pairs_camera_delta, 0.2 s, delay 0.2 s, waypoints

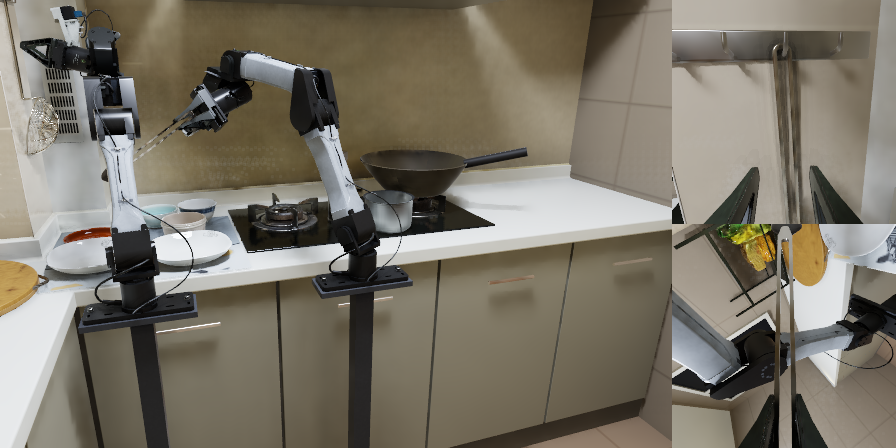R -348 -226 1110, -65 53 -55, 55 82 15, 17. L -726 -421 1175, -95 -20 -24, -17 -29 94, 43. Camera 467, 0 -95 -32

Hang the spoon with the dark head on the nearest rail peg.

R: position x=+0 y=-1 z=+0 rotation rx=+0.2 ry=+0.3 rz=-0.1 grip=-17 | L: position x=+61 y=+14 z=-11 rotation rx=-7.1 ry=+11.8 rz=+7.7 grip=+13
